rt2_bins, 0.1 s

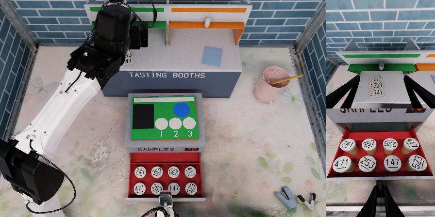R 78 -5 41, 73 0 -69, 1 -100 0, 16. L 535 112 338, 91 -2 -41, -2 -100 0, 93. Camera 2 -4 867, 45 1 -89, 1 -100 -1

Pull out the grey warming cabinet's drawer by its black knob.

0 128 127 128 127 127 129 212 128 128 128 128 128 128 2
